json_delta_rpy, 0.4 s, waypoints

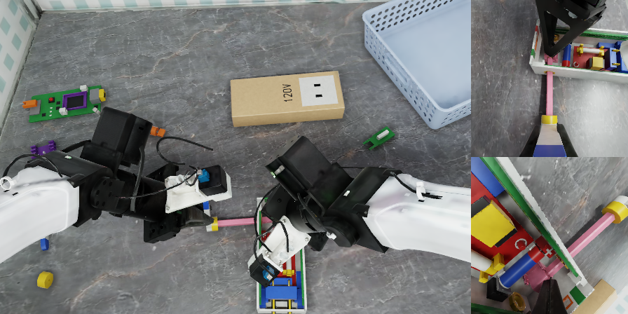R 250 9 36, 25 40 -88, 43 77 48, 0. L 237 126 74, 10 -61 -78, -99 -15 -1, 16. Camera -1 5 713, 47 11 -88, 6 -99 -9

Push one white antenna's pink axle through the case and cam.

{"right": {"position": {"x": -5.2, "y": 5.1, "z": -5.3}, "rotation": {"roll": 0.2, "pitch": 0.9, "yaw": 1.5}}, "left": {"position": {"x": 5.5, "y": 5.9, "z": -6.7}, "rotation": {"roll": -5.1, "pitch": 0.6, "yaw": -3.5}, "grip": 0.10}}
